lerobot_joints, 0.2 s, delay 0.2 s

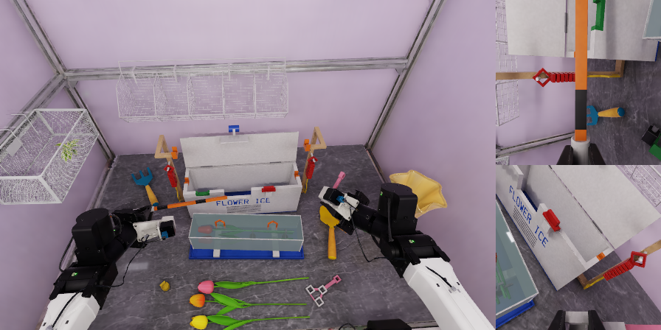R joints 1 56 43 -17 -32 -50, 311 -218 234, 74 53 -41, 67 -56 49, 20. L joints 2 50 36 -11 14 87, 317 267 215, 88 -23 -42, -44 -5 -89, 14. Camera -62 11 809, 67 -3 -74, -5 -100 -1
{"right_j1.pos": 0.6, "right_j2.pos": 55.7, "right_j3.pos": 43.1, "right_j4.pos": -17.2, "right_j5.pos": -31.6, "right_j6.pos": -49.6, "right_grip.pos": 21, "left_j1.pos": 1.6, "left_j2.pos": 49.9, "left_j3.pos": 35.7, "left_j4.pos": -11.1, "left_j5.pos": 14.0, "left_j6.pos": 87.0, "left_grip.pos": 15}

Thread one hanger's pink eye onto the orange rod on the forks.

{"right_j1.pos": -0.9, "right_j2.pos": 55.9, "right_j3.pos": 43.6, "right_j4.pos": -4.2, "right_j5.pos": -40.8, "right_j6.pos": -57.4, "right_grip.pos": 0, "left_j1.pos": -10.3, "left_j2.pos": 50.5, "left_j3.pos": 35.1, "left_j4.pos": 6.5, "left_j5.pos": 4.8, "left_j6.pos": 88.8, "left_grip.pos": 0}
